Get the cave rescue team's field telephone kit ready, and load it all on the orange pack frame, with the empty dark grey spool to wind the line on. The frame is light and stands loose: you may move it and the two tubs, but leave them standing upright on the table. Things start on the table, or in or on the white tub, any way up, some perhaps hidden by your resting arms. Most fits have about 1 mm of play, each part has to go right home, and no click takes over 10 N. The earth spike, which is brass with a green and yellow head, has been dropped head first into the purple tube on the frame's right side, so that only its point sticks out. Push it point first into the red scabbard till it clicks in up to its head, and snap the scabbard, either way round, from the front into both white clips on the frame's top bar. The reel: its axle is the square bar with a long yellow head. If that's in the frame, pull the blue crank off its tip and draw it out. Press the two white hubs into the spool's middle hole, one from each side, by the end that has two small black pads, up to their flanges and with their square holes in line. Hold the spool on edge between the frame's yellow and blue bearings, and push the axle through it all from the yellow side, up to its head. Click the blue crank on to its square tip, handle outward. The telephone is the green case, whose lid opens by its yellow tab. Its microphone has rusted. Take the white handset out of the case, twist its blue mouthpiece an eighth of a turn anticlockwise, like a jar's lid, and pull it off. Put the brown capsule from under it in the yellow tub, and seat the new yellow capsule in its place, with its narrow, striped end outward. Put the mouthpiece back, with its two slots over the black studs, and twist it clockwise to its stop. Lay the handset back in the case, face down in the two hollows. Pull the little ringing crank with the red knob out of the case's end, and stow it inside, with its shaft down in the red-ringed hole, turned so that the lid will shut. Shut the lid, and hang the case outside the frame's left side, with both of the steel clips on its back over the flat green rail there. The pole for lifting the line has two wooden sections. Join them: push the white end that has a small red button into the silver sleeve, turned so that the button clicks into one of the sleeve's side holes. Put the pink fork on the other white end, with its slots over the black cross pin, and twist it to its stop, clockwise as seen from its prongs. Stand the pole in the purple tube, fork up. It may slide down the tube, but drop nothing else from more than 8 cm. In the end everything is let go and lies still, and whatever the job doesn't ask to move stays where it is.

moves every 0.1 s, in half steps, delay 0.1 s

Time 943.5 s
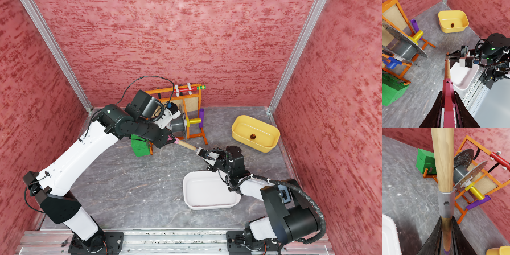C550 R510690369430530565547450573015 L483646355554579527566480428020

R494480501509496504490 L500506500
R494480501509496504490 L500506500
R494480501509496504490 L500506500
R494480501509496504490 L498506501
R494480501508496502490 L500506500
R497490502504498502490 L500504500501502502540
R501500502500500500490 L500500500500500500540
R503504501 L500500500500500500537
R502506499 L500498500500500500513
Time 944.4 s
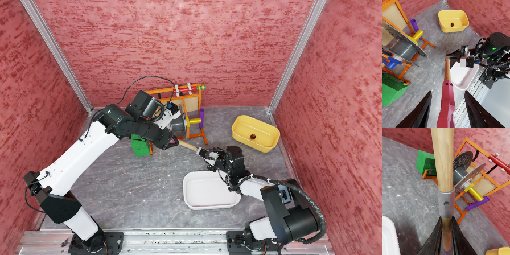C550 R509689369430529565547450573015 L483647355554580527566480428061

R502506499 L500498500500500500506
R502506499
R502506499 L490484495
R502506499 L480472491
R502506499 L473460486
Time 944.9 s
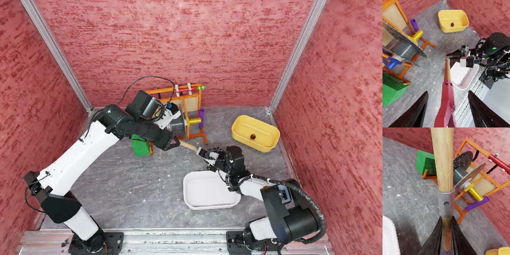C550 R509689369430529565547450573015 L483647354554580527566480428070

R503508501 L465448481
R504510500 L458436477
R504512500 L448430476503500498500
R504512500 L446428477509498495500
